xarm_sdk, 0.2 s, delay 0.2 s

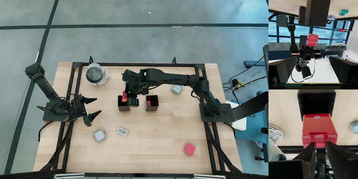R 49 81 211, -1 52 -86, -100 -5 -2, 15. L -10 243 181, 40 -92 -6, 91 40 -14, 80. Camera -302 38 1056, 41 -1 -91, 0 -100 1
right.set_servo_cartesian([49.4, 80.6, 211.1, -178.4, 31.1, -86.3])
right.set_gripper_position(159)
left.set_servo_cartesian([-10.2, 242.7, 181.1, -112.9, 81.5, -179.2])
left.set_gripper_position(850)

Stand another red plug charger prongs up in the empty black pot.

right.set_servo_cartesian([50.0, 80.6, 184.9, -179.2, 26.3, -86.9])
right.set_gripper_position(0)
left.set_servo_cartesian([-10.3, 242.7, 181.0, -113.1, 81.5, -179.5])
